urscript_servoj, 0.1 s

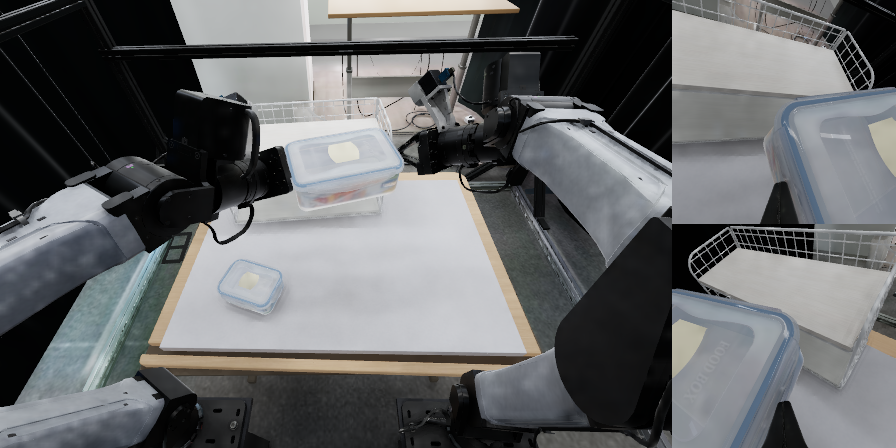R joints -5 84 74 -37 -45 -20, 386 -141 270, 54 67 -51, 65 -72 -25, 0. L joints -30 66 59 -25 -10 -31, 334 70 273, 81 -27 -52, -8 -93 35, 0. Camera -55 -34 585, 65 2 -76, 1 -100 -2
servoj([-0.0802, 1.4706, 1.2944, -0.6391, -0.7921, -0.3505]) # right
rq_move(255) # right
servoj([-0.5249, 1.1481, 1.0284, -0.4317, -0.1731, -0.5412]) # left
rq_move(255) # left

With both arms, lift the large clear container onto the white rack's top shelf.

servoj([0.0217, 1.3857, 1.3785, -0.5990, -0.6700, -0.1139]) # right
servoj([-0.3689, 1.2482, 1.2315, -0.4778, 0.2475, -0.3095]) # left
